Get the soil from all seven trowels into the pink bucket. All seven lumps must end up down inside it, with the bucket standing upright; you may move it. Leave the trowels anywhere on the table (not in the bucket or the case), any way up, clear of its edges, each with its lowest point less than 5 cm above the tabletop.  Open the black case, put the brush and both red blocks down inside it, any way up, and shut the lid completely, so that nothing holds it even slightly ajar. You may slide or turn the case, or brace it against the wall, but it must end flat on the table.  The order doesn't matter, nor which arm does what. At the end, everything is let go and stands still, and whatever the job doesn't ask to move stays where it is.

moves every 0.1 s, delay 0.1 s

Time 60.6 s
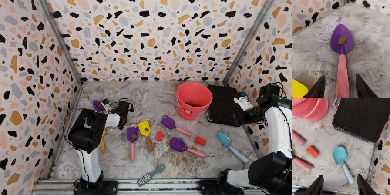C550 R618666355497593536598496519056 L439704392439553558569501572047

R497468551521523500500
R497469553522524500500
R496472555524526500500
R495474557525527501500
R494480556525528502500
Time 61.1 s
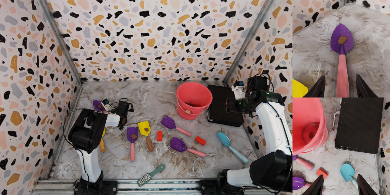C550 R611660371503585552600500493056 L439704392439553558569501572047

R493489554523528503500
R492496551521528503500
R493495548520526503500
R498490539518522502500
R502491532517519501500
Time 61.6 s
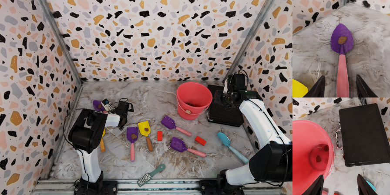C550 R604663385513578561595507470056 L439704392439553558569501572047

R503493526515515499500
R501496522513512499500
R501496521511510498500
R501493519511509498500
R502492518510508498500
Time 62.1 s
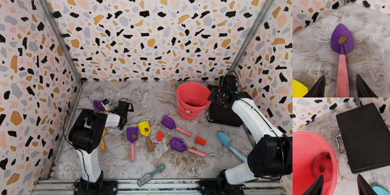C550 R602667391520575563589513457056 L439704392439553558569501572047

R501492516510507498500
R502491515509506497500
R503492512508504497500
R503493511507503497500
R504492510507503496500
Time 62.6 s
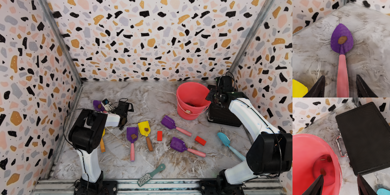C550 R601670393522574564587515453056 L439704392439553558569501572047

R504490510507503496500
R504488510508503496500
R503488510508503496500
R503488510507503497500
R503487510507502497500
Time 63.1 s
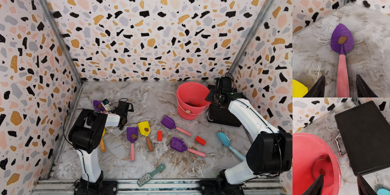C550 R601671394523574564587514453056 L439704392439553558569501572047

R503487509507502497500
R502489507506501498500
R501492505504501499500
R501496502
R500498500
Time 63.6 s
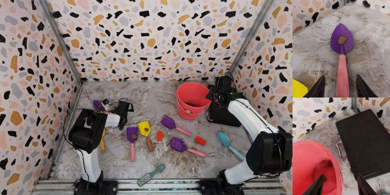C550 R602668396526569568586515452056 L439704392439553558569501572047

hold
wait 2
R498504504502500500500 L500505505503500499500
R497508508505500500500 L501510510505500498500
R495519508504500500500 L500520510504500499500
R495527505501500500500 L499525508
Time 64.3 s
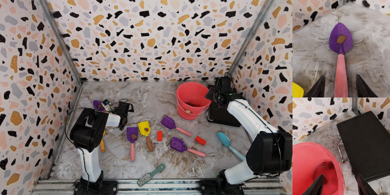C550 R602668397526567569586516452056 L439706392439553559569500572047

R496527503499500500500 L498523504501501500500
R498525502498500500500 L497518503500500500500
R499519500497500500500 L497509503500500500500
R499514499 L497504502
R500509499 L497501502500500500483
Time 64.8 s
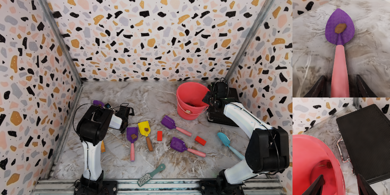C550 R600676397526568569587516453056 L439716393439554559570501572047

R500509499 L496501502500500500483
R500508499498501500476 L496501501499500501485
R500508499498501500476 L496501501499500501493
R500508499498501500474 L496501501499499500490
R500509499498500500487 L497501501499499500493
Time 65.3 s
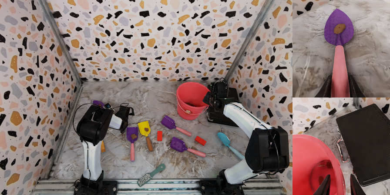C550 R600677397526568569587516452033 L439716393439553559570500571024

R500508499498500500487 L497494501500500500489
R500507498498500500493 L498487500499500500489
R501505498498500500491 L498473499500500500479
R501505498498500500493 L498459498500500500479
R501499498498500500485 L495449494502504500479
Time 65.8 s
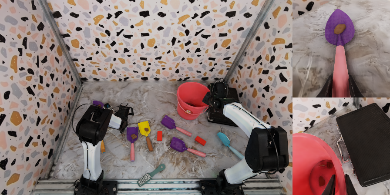C550 R600677398526568569586516452016 L438715392439555558570503571022

R501493498498500500485 L493444492504508499490
R501480498498500500485 L489453485504510500490
R501469497 L487466481502510501490
R501469498 L493478488502508501490
R500463501 L496481494503507500490
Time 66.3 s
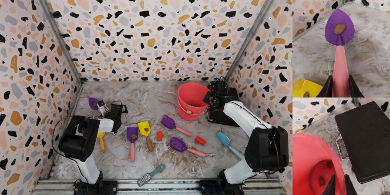C550 R600676396526571565586513451016 L434702386444556562575503566022

R500459504505500501490 L499479498505506500490
R500455506506500501490 L497478497506505499490
R499456507507500501490 L497476499507503499490
R499461506507500501490 L498477501507503499490
R499466506507500501490 L499479501507502500490
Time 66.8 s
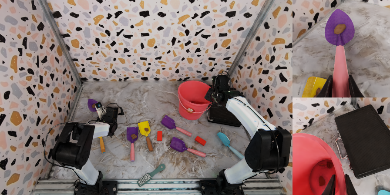C550 R601669395526573563586511451016 L432701382448557563579505561022

R499467506507500501490 L498480500506502500490
R499466507508500501490 L498480500507502500490
R499464508508500501490 L497479501507501499490
R499464508508500501490 L497479500507501499490
R499467507508500501490 L498479502507501499490
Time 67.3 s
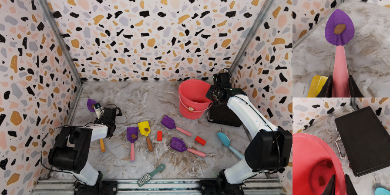C550 R601666395527573563586511451016 L431700380449557564581505559022

R499471507508500501490 L499481502507501500490
R499474507508500501490 L500483503506501500490
R499473507508500501490 L501484504506500499490
R499473508509500501490 L501482505507500499490
R499473508509500501490 L501482505507500499490
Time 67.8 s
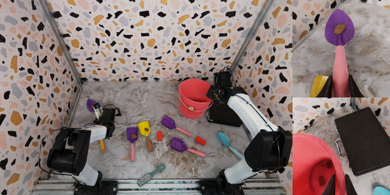C550 R601665395527574562586510451016 L431699379450557565581505558022

R499475508508500501490 L501484505506500499490
R499480506507500501490 L500489504505500499490
R499486504505500501490 L500495503
R499492501503500501490 L500498502
R499494500
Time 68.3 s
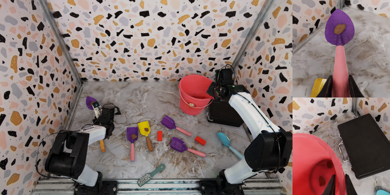C550 R601660397526571566586513451016 L431695380450554568581501558022

R499494500
R499494500
R499495500
R499496500
hold
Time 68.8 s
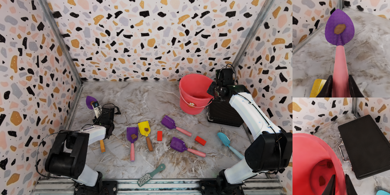C550 R601658397526570567586514451016 L431695381451554568581500558022

hold
hold
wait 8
R492501498499500499490
R484501495497501499490
R472499494497501499490
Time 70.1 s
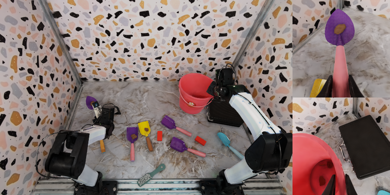C550 R599658397525569568586515452016 L431695381451554568581500558022

R467498494496501498490
R467500495496502497490
R468505497494503497490
R470509497493504496490
R470510498493504496490
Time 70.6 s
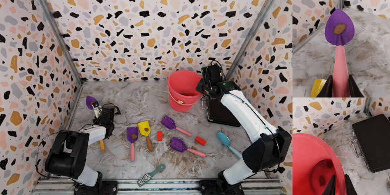C550 R581651397520568571589518457016 L431695381451554568581500558022

R470510497494504495490
R470510498495504495490
R470512498495504495490
R470514499496504495490
R470516500496504494490
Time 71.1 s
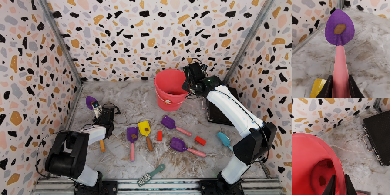C550 R562649397518569571589519460016 L431695381451554568581500558022

R470517500496503494490
R470519501496503494490
R470520501496503494490
R471522501496504493490
R471524501497504493490
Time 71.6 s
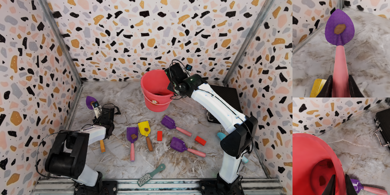C550 R544650397514569571590520462016 L431695381451554568581500558022

R472528500496504492490
R473529499496503491490
R473529500496503491490
R473529500497503491490
R473529503498503492490
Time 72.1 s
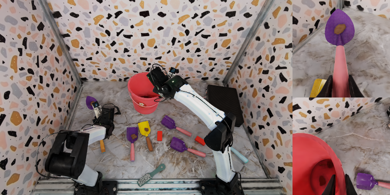C550 R526655397512570570591520464016 L431695381451554568581500558022

R474530506499503493490
R479533510500503494490
R483536513501504495490
R492539514501504494490
R496538515502504494490
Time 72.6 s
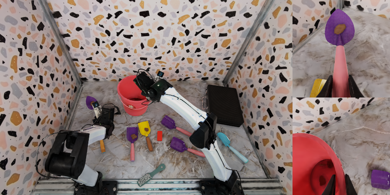C550 R512663398510570571591522466016 L431695381451554568581500558021

R501536512502504494490
R505537509501504493490
R509536505499504491490
R512531502499503491490
R512524502499503492490
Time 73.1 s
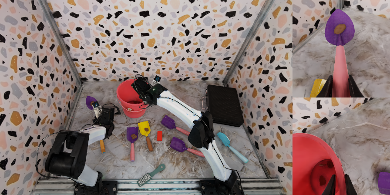C550 R510673401511570571591521465016 L431695381451554568581500558021

R513521501499503492490
R512511501500503493540
R512509501501503493540
R513510500500503492531
R515512498498502491500
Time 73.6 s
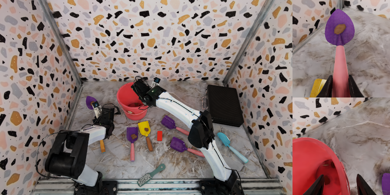C550 R509675402511569571591523465054 L431695381451554568581500558021

R516513496497502490500
R516514496497502490500
R516513496497502490500
R513511496497501492500
R509506497498501494500
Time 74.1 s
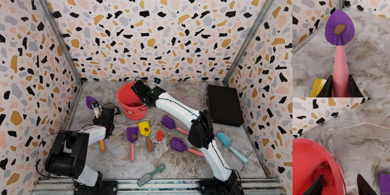C550 R511677401515569571591519463055 L431695381451554568581500558021

R507496499501500495500
R506486500503500496500
R504472501507500496500
R503460500510500496500
R499445501514499498500
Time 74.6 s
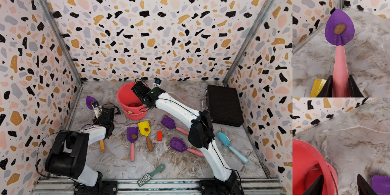C550 R515676401521567572592512462055 L431695380451554568581500558021

R497437500516499499500
R496443500514499500500
R496453500511499501500
R497472500506499501500
R498484499503499500500
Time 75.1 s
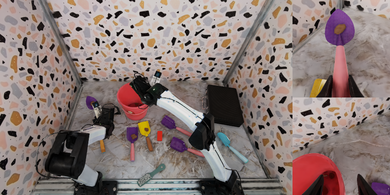C550 R514659401522555581592516464055 L431695380451554568581500558021

R497491499
R496492499
R495493500
R495493500502498502500
R495495500
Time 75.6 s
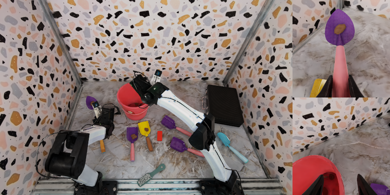C550 R514657401522553582592516464055 L431695380451554568581500558021

R496497500
R498498500
R499498500
hold
hold
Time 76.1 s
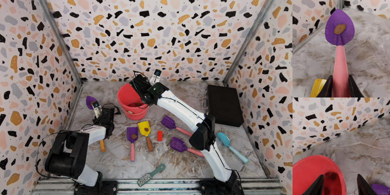C550 R513656401521552583592517466055 L431695380451554568581500558021

hold
R500502500
R500502500
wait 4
R509499499500502499500 L504501492492501500490
R519498497500504498500 L508502484485502500490
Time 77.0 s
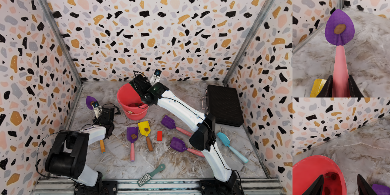C550 R513656401521552583592517466055 L431695380450554568581501558021

R530496496500506497500 L516487486484503499490
R536493496501507497500 L523469492487504497490
R534491499502508498500 L522467495491503497490
R532493501503508498500 L521468495492503496490
R528497501503508498500 L520472492491503497490
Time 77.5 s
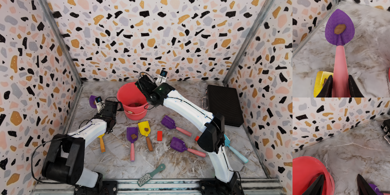C550 R523655398526553580592513462055 L437688379454563562584508554021

R529502500502508497500 L523467495492504496490
R524500501502507498500 L519470496495503496490
R525501502503508499537 L519469497496502496490
R526502502503508499537 L520469497496502496490
R529505501503509498519 L525463500498503495490
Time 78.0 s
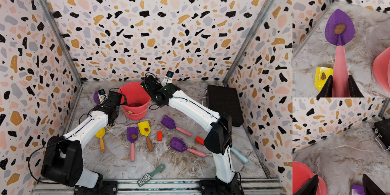C550 R532656397532553579590509457083 L444676380459569560586507550021

R524504502504508499500 L521470501498503495490
R526508502504508498500 L522476498497503495490
R529513501504509497500 L526480496495504495490
R526511502503508498500 L524483497495503496490
R529514502503509497500 L529481494496504495490
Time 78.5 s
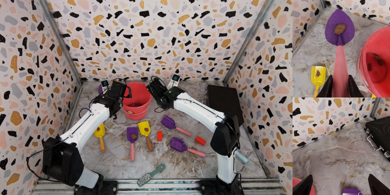C550 R541661396539552576587506451092 L453663382467570564589501545021

R531516502503510497500 L530483491495504494490
R536521499503511496500 L536486485494506493490
R538522500503511496500 L541488482494507492490
R538522500503511495500 L541497477492507491490
R537520501504511495500 L540503475490507490490
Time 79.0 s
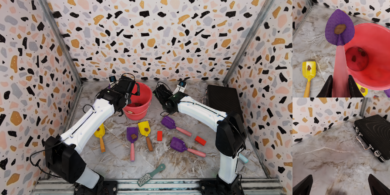C550 R554670394549551571582500443092 L467655380479574564593494537021

R537520501504511495500 L538510479485506487490
R538521500504511495500 L536514483481505485490
R538520500504511495500 L531517493478503482490
R537520500504510495500 L525519497476502482490
R537520500505510495500 L518520502475501481490
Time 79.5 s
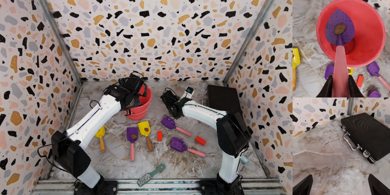C550 R568681393559548564576494435092 L481658376497585552594484531021

R537520500504510495500 L515520503475500481490
R537520500504510494500 L515519503474500481490
R537520500503510493500 L516518503474501481490
R538524498502510492500 L516517504475501481490
R538527498500509492500 L515518504475501482490
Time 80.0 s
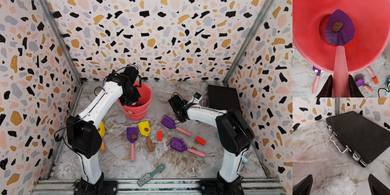C550 R582690391568544558567493426092 L485666383517595527588473539021

R538530497498509491500 L514516505477501483490
R538533496497509490500 L514515506478501483490
R536535495495509490500 L512513503482502486490
R535534494495508490500 L510510501485502488490
R528527495495506491500 L508505494489502492490
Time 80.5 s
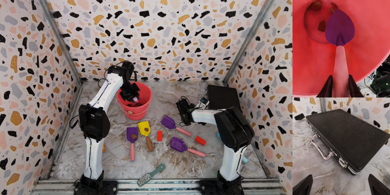C550 R596700389577540550559488420092 L488673391534594509581466547021

R521521495495505492500 L507501490492502495490
R512514497496503494500 L503497491497502499490
R508511497497502494500 L501495494502501502490
R506510497497502495500 L497489495509500507490
R506511496496502495500 L494484493516499511490
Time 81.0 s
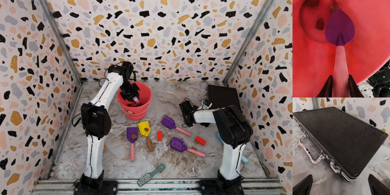C550 R602703389580539546555485418092 L488675392535593506581466548021

R506511496496502495500 L492472488521499514490
R506511496496502495500 L492463486524499515490
R505509496497502496500 L491462486525498516490
R503504498498501497500 L488467486523497517490
R502500499 L486473485522496517490
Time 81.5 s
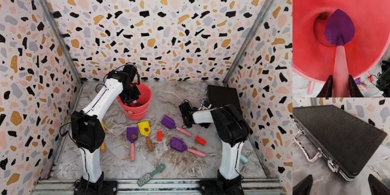C550 R603706388581537545554481418092 L486667386519594528587471539021

L486475486521496517490
L488480492516496512490
L489479493516496511490
L491481493515497511490
L490483489514497511490
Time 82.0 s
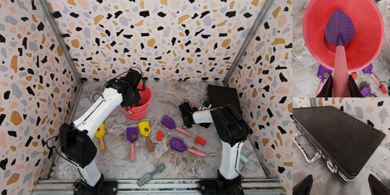C550 R603706388582536544553480418092 L483661380503589546592479534021

L493483492511498507490
L493484494510498506490
L494486494508498506490
L494489492508498506490
L495489491508499506490
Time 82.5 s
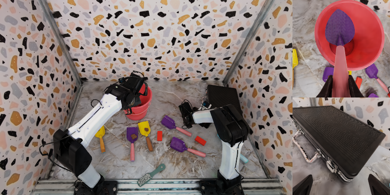C550 R603706388582536544553480418092 L481658377495583555593484532021

L494488490508499505490
L494486492508499505490
L495487494507499504490
L496490496505499503490
L496492498504499502490
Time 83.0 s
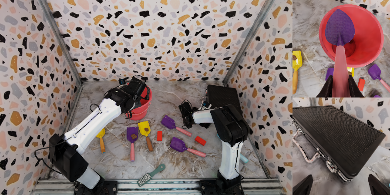C550 R603706387582536544553480418092 L481656374491579560594487531021

L497494498503499502490
L497494498503499502490
L497494497503499502490
L498494498
L498495499
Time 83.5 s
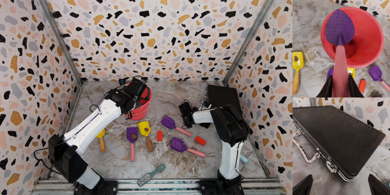C550 R603706387582536544553480418092 L480655374489578562594488531021

L499498500
hold
hold
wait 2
R505497503505499502500 L494498493
R511494507509498504500 L488496486500501502490
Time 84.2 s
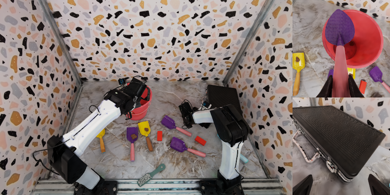C550 R603706387582536544553480418092 L480654374488577563594489531021

R520493503509498503500 L479492476501501503490
R524487501510498503500 L473490470502502504490
R525482503510497502500 L470490467503502505490
R525480504509496501500 L470492467503502505490
R525482504507496500500 L474501468504501506490
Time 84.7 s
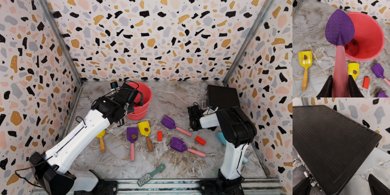C550 R614708384583535544553481417092 L472649364489573567595487530021

R528482503507497499500 L477509469505501506490
R530483501506497499500 L482522471504501506490
R531483500506498498500 L487526474505501505490
R528485499504498498500 L492530479506501505490
R526487498503498498500 L496532482506500504490
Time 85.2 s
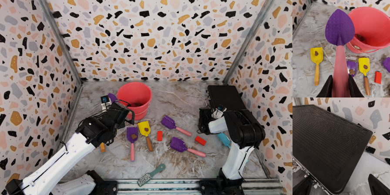C550 R625707382582534546554479418092 L463655349487568572596491526021

R523489496502499498500 L498534484506499503490
R525491492501502498500 L499534486506498502490
R521492493501504498500 L499535486506497501490
R518492493501505498500 L499535487506497501490
R512493495501504499500 L499535487506497501490
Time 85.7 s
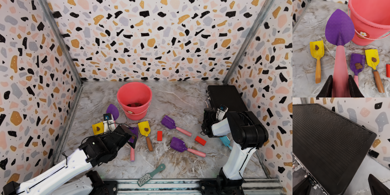C550 R627707383578535552561478424092 L463669341486564576597495522021

R507494497501502500500 L499536487505497501490
R503494499502501501500 L500536487506496501490
R499494501502499502500 L499536486506496500490
R498494502 L500536486506496500490
R497493503503498502500 L499536486506495499490
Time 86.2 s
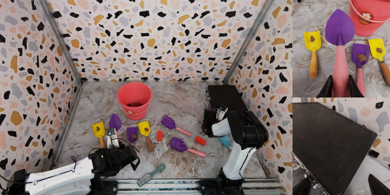C550 R627708383578536551561477424092 L465686333488559579598495519021

R497491504504499502500 L501538487506495499490
R497490505505499502500 L501538487506495498490
R497489505505499502500 L502537489505496496490
R497489506506499502500 L503536490505497495490
R498488506507499502500 L502534494504497496490
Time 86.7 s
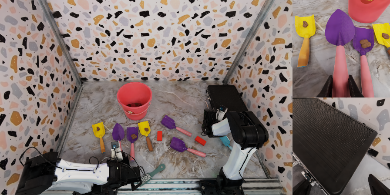C550 R627709382578538551561474425092 L468702327488557581598495518021

R498489506507499502500 L502532496504497497490
R498491505506499502500 L495526499503497501490
R498494504504499501500 L489522501503498505490
R499498502 L487513501502499507490
L486507501502499508490
